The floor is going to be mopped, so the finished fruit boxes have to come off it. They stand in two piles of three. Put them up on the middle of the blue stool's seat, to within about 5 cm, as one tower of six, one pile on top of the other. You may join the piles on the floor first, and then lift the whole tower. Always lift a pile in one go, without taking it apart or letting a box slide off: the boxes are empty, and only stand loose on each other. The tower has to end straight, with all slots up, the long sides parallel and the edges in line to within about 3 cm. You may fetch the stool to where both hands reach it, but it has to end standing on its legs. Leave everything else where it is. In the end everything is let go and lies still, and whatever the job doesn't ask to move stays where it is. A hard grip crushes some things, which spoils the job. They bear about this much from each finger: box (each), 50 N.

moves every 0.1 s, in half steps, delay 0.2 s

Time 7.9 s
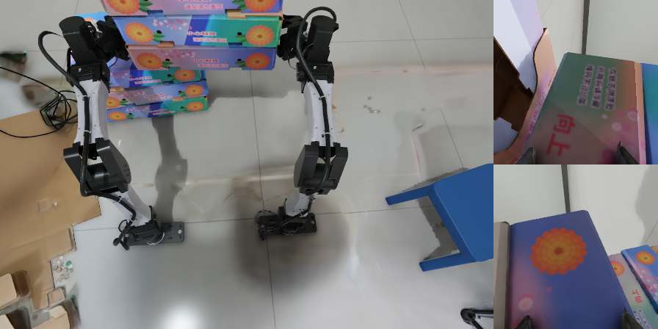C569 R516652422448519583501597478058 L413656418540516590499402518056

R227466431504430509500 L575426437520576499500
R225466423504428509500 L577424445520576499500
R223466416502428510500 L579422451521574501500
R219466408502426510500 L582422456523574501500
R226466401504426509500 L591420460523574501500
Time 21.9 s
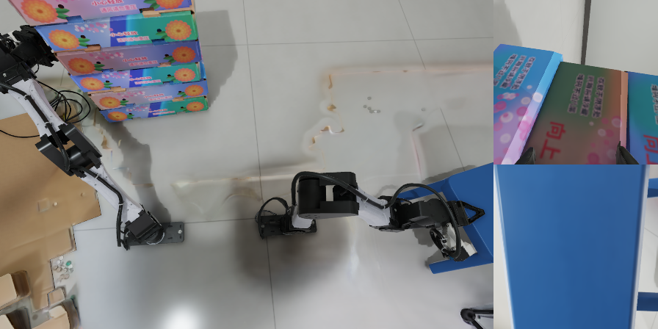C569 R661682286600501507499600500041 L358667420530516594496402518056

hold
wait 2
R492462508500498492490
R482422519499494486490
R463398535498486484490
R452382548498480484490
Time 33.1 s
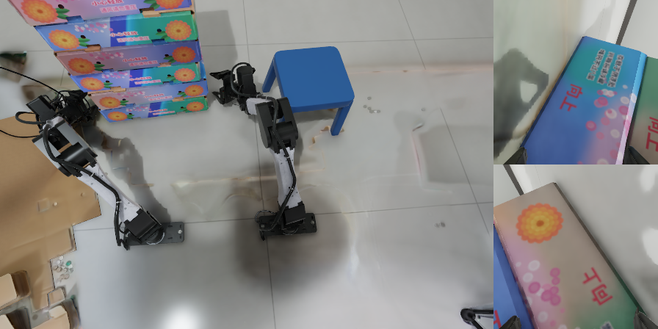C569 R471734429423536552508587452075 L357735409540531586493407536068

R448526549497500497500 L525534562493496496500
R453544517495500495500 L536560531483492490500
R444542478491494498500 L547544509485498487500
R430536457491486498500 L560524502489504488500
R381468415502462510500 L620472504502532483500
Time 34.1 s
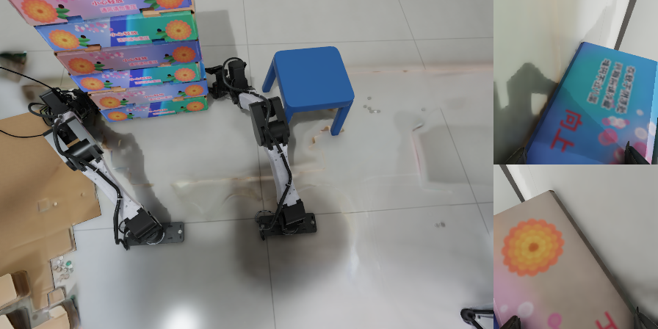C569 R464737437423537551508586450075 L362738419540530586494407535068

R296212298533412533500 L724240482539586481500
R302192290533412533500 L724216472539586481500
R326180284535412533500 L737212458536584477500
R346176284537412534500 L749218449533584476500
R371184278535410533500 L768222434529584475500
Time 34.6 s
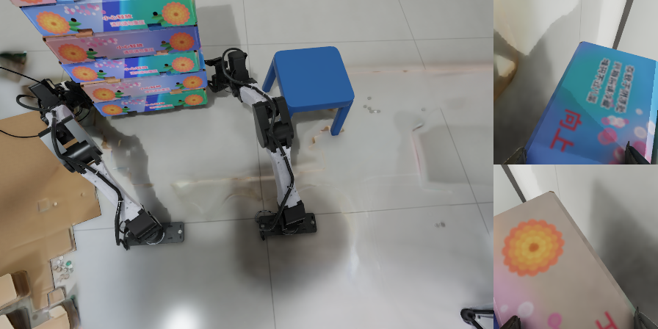C569 R464719435423538552508586449075 L363720417540530587495406535069

R395196274534410531500 L785228426529582475500
R424206275534412531500 L802240422527580475500
R447218278534416529500 L815250415523580474500
R465252282529420528500 L822268409521582476500
R474282288527422527500 L823286405521582475500
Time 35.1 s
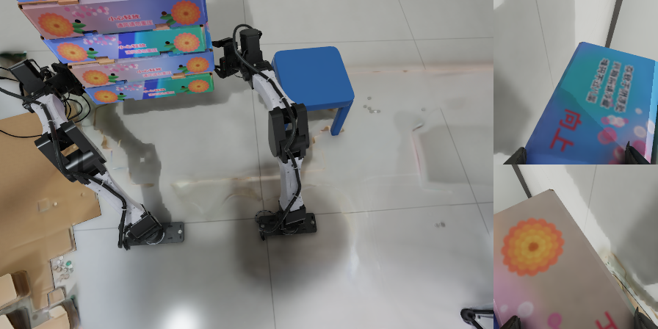C569 R478688426422537551507586449075 L376689410540530586495406535069

R478308294529426526500 L821316406521582475500
R479330297527426527500 L814340403517582475500
R474354305527428527500 L807366407515582476500
R472370313529428526500 L802384406515582478500
R467382327531430526500 L797400409513582476500
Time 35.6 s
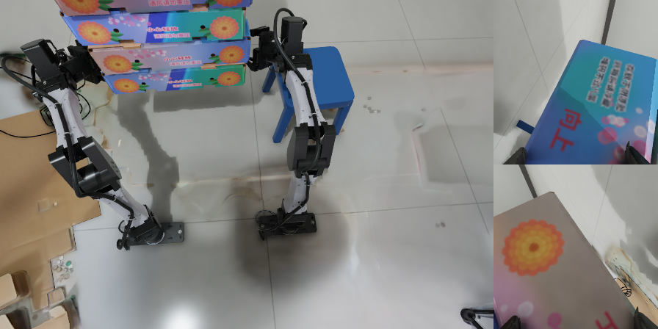C569 R506670417427536558504587450075 L404670406547529583498406534069

R464386338531430526500 L795406410513582476500
R458374350537430524500 L791410419513582476500
R454362359542432523500 L788412424513582476500
R451374378540432523500 L789408419513582478500
R446386396537434524500 L790410415511584477500
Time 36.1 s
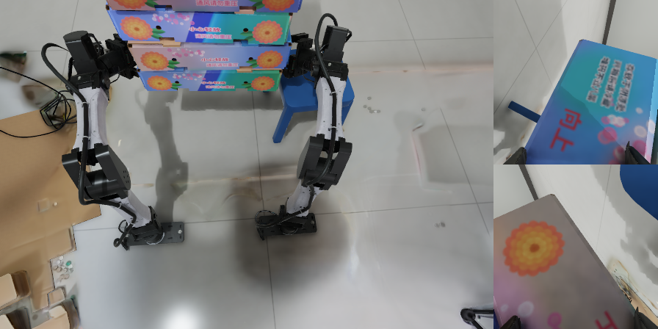C569 R534668411435537566499587450075 L431668409554529579501406533069

R442384405539436524500 L792410412511586477500
R439380418542436523500 L793406410513586476500
R437380425542436523500 L795406401513586476500
R435380433545438524500 L797404393511588477500
R432378440547438524500 L799402384511590477500
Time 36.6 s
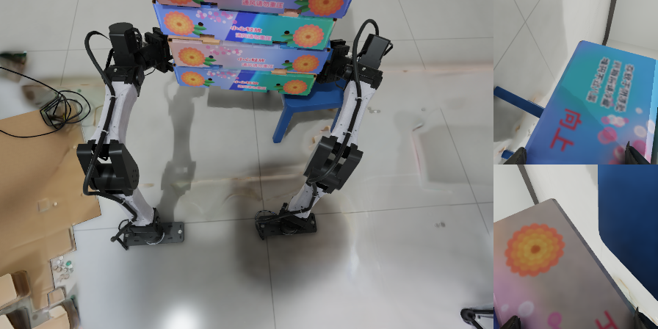C569 R564668406447539575494587450075 L461668415561529574504406534069

R429376445546438522500 L801402373510590475500
R426372450548438521500 L802402359509590475500
R424372456550440521500 L801400349509590475500
R417372460550440519500 L798398335509592475500
R412368465550442519500 L795398323506594474500
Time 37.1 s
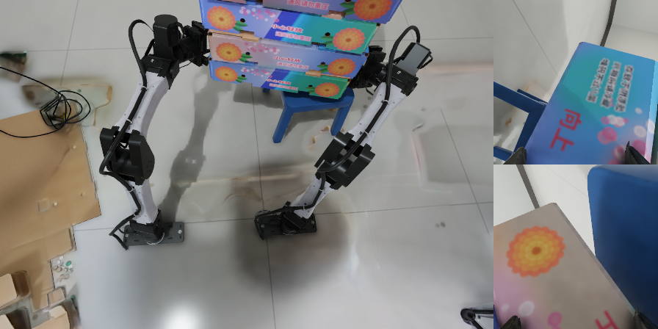C569 R587667403457540581490587452075 L485667420565529570507406533069

R397370473552440519500 L782404312506594474500
R384376480550440519500 L772408302506596472500
R360382480550436519500 L751432295500594475500
R343386480550436519500 L738452291496594476500
R327398490550434519500 L718438282502594475500
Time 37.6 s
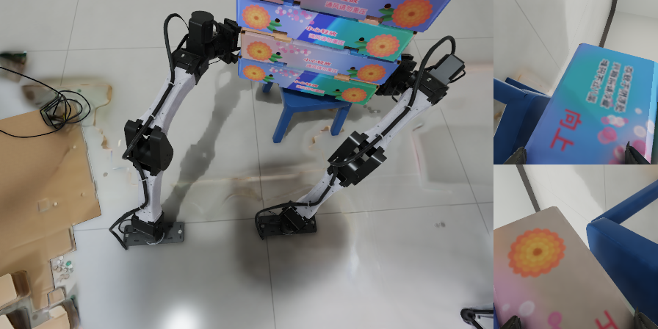C569 R606668397467541585486587452075 L506668422569529566509406532069

R320412493549432523500 L704424275508594471500
R312412495548432521500 L695430275508594471500
R303404493550432519500 L687426275506592472500
R299390494550432521500 L681410276508590471500
R297376495550432519500 L681398274509590469500
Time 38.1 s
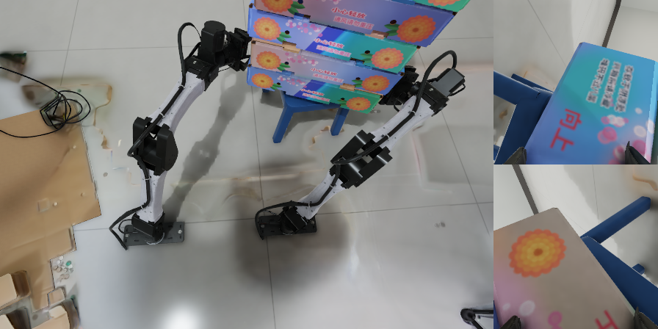C569 R611679396468541585485586452075 L511678422570531564511406533069

R340408501535448516500 L651440322499570478500
R382448505519464512500 L621486369487552487500
R420464502514476505500 L574482413490530492500
R458476496508490498500 L528482454492508494500
R502480489503496497500 L490484482493502497500
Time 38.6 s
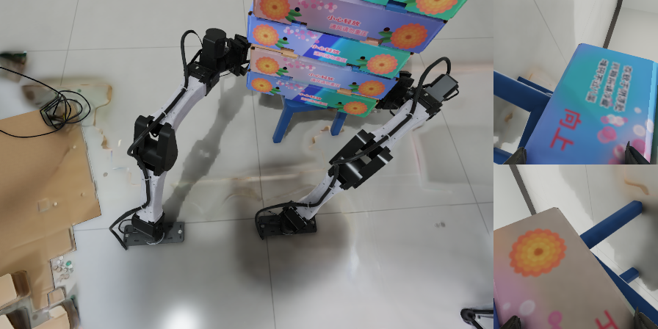C569 R611682396468542585485586452075 L511682422570530565510406533069

R543484484501500496500 L450486508494494499500
R542482488503500493500 L454484505
R532494495504498491500 L464474504
R505498497503498495500 L470470503
R496494499503496495500 L477470499
R496494499503496495500 L479470499
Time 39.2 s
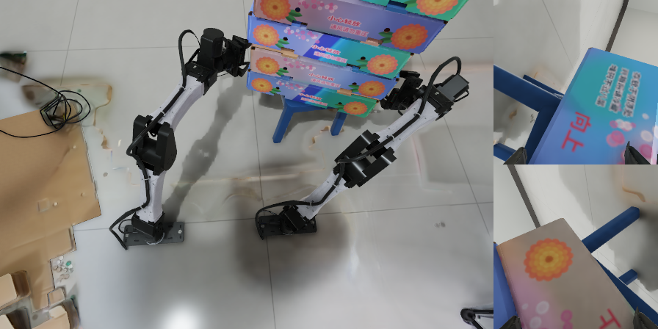C569 R616680394469543585485586451075 L509684422570533563510408537069

R496494499503496495500 L478470501
R496494499 L480468501504496499500
R496496499 L484468500505496497500
R496496499 L491470496505498497500
R498496499 L497478495
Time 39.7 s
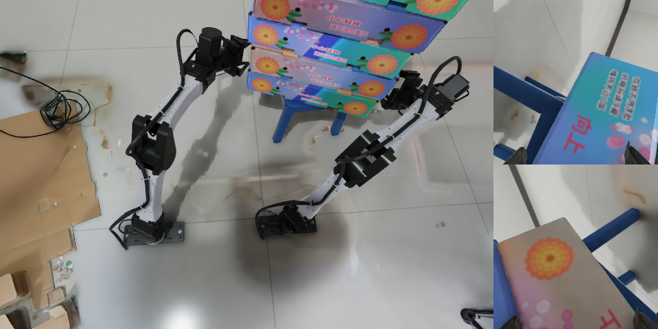C569 R616680394469543585488587452075 L507683422570533564510408538069

L500494498
L500508502
L500514502
L500514502
L500516502
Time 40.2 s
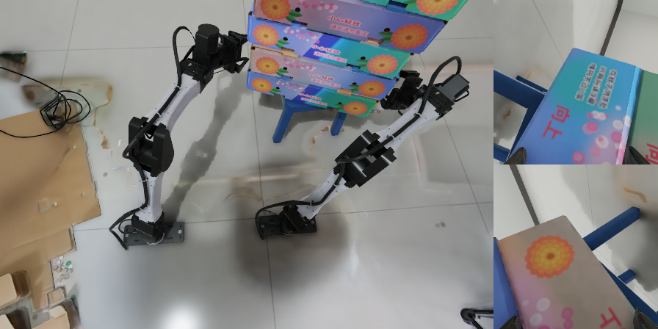C569 R616680394469543585488587452075 L506678422570530565508407535069

L500516502
L500516502
L500516502
L500516502
L500514502
L500510502
L500510502
L500508502
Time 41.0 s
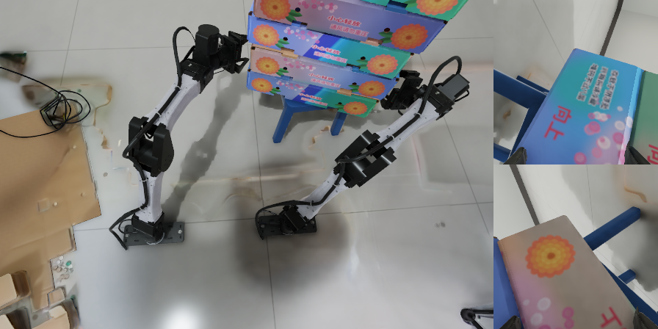C569 R616679394469543585488587452075 L506679422570531565508407535069

R508496484500504500500 L486506491
R516494465500508500500 L469500481
R526488445500514500506 L450488464500500502510
R527484430500516500506 L439452453508502498510
R522480429502514500506 L442430448512504497509
R517478432501512498500 L448432446512506497505
R510486446500510498500 L461450456510506500505
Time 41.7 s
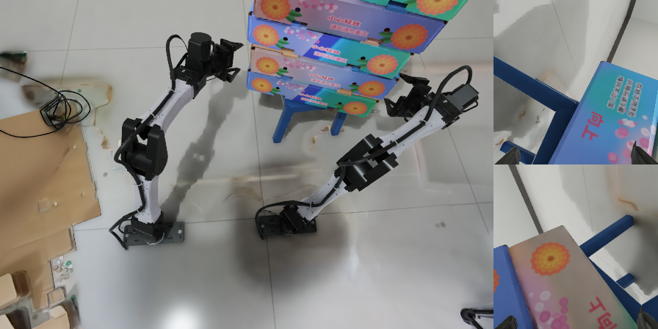C569 R622678385476543587483587453082 L496684417567535565508409540080

R504490458500508500500 L470466462508506500500
R495494472 L486474475506506501500
R492498483 L496476482506508501500
R489500490 L501474485508506500500
R488500493 L501474485508506500500
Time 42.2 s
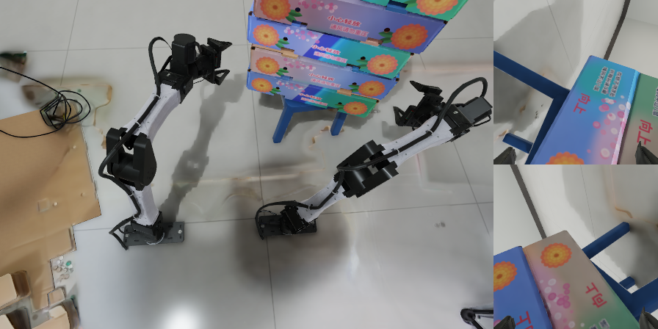C569 R626676378481542589481587454083 L490680412568534565508408539085

R488500493 L501474487508506498500
R488500491 L501470487508506498500
R492496494 L500472490506504499500
R495496495 L499482494
L500492498
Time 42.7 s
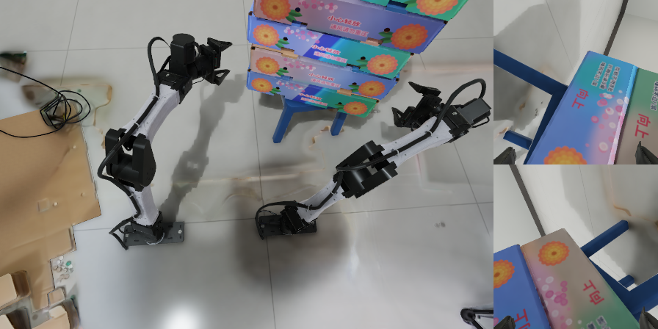C569 R625676377481542588480587454083 L490678411569532565508407537085

hold
hold
hold
hold
hold
hold
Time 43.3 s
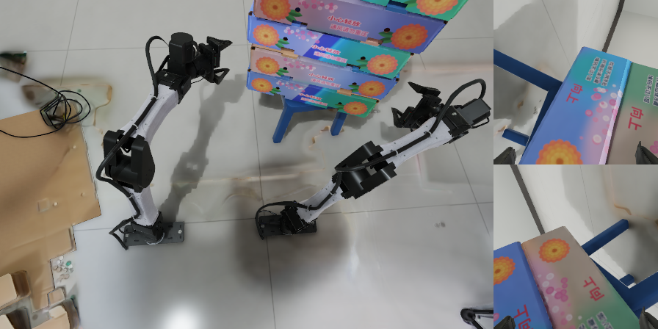C569 R624676377481542589480587454083 L490677410570532564509407536085

hold
hold
hold
hold
hold
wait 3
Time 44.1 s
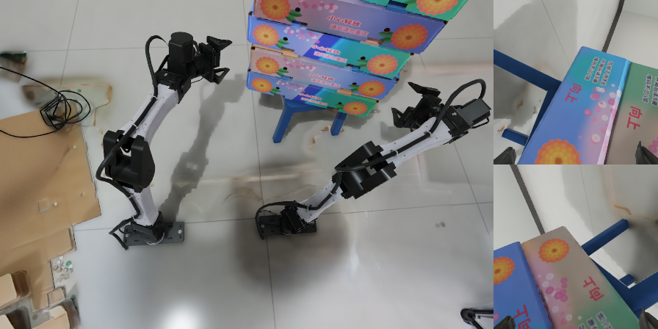C569 R624676376481542589480587454083 L490676410570531564509407536085

done
